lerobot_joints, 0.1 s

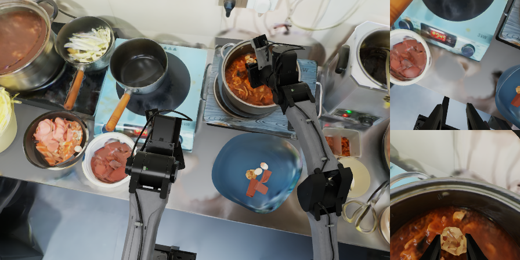R joints 21 148 142 -31 -10 -8, 629 45 145, 66 44 -61, 56 -83 0, 32. L joints -1 74 84 -79 -8 -21, 265 255 251, 33 15 -93, 37 -93 -1, 31. Camera 89 139 1018, 32 5 -95, 17 -99 0
{"right_j1.pos": 20.9, "right_j2.pos": 148.5, "right_j3.pos": 142.1, "right_j4.pos": -31.4, "right_j5.pos": -10.2, "right_j6.pos": -8.2, "right_grip.pos": 35, "left_j1.pos": -0.6, "left_j2.pos": 74.2, "left_j3.pos": 83.9, "left_j4.pos": -79.5, "left_j5.pos": -7.7, "left_j6.pos": -20.8, "left_grip.pos": 34}

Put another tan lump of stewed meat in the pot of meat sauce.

{"right_j1.pos": 22.1, "right_j2.pos": 151.1, "right_j3.pos": 142.7, "right_j4.pos": -27.9, "right_j5.pos": -9.3, "right_j6.pos": -7.2, "right_grip.pos": 32, "left_j1.pos": -0.6, "left_j2.pos": 74.2, "left_j3.pos": 83.9, "left_j4.pos": -79.5, "left_j5.pos": -7.7, "left_j6.pos": -20.8, "left_grip.pos": 34}
